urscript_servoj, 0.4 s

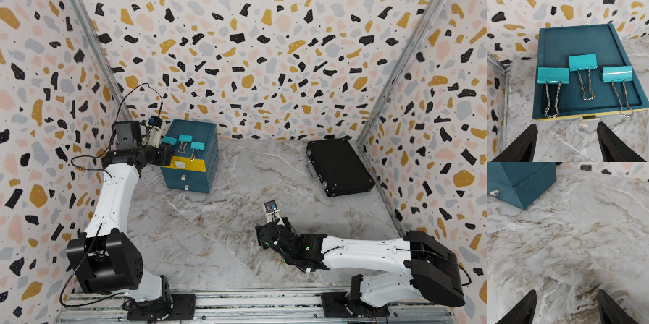R joints 67 79 40 -7 37 32, 227 -28 126, 78 27 -57, 33 -94 1, 61. L joints 9 85 82 -38 16 16, 422 328 276, 76 -17 -63, -23 -97 -1, 61. Camera -147 76 874, 66 -3 -75, -1 -100 3
servoj([1.1675, 1.3772, 0.7063, -0.1227, 0.6512, 0.5663]) # right
rq_move(81) # right
servoj([0.1494, 1.4818, 1.4266, -0.6694, 0.2849, 0.2724]) # left
rq_move(81) # left

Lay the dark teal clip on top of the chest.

rq_move(82) # right
servoj([0.1590, 1.3928, 1.3583, -0.7151, 0.2806, 0.2740]) # left
rq_move(80) # left
